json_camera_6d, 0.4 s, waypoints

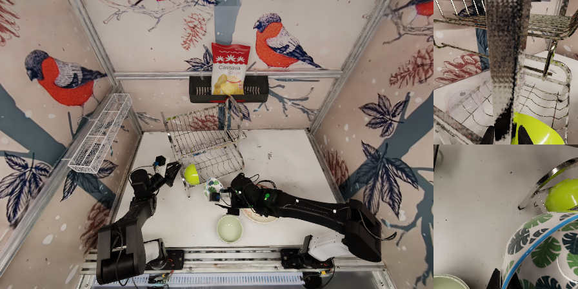R 6 245 762, -72 27 64, 6 -90 44, 6. L -181 94 828, 62 -54 57, 78 47 -42, 21. Camera 898, -1 -64 -77
{"right": {"position": [0.006, 0.245, 0.762], "rotation": [-0.691, -0.355, -0.629, 0.059, -0.896, 0.441], "gripper": 0.006}, "left": {"position": [-0.181, 0.094, 0.828], "rotation": [0.043, -0.705, -0.708, 0.781, 0.465, -0.416], "gripper": 0.021}}

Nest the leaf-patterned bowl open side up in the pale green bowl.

{"right": {"position": [0.028, 0.276, 0.723], "rotation": [-0.887, -0.244, -0.392, 0.095, -0.927, 0.363], "gripper": 0.000}, "left": {"position": [-0.181, 0.093, 0.826], "rotation": [0.047, -0.690, -0.723, 0.780, 0.477, -0.405], "gripper": 0.000}}
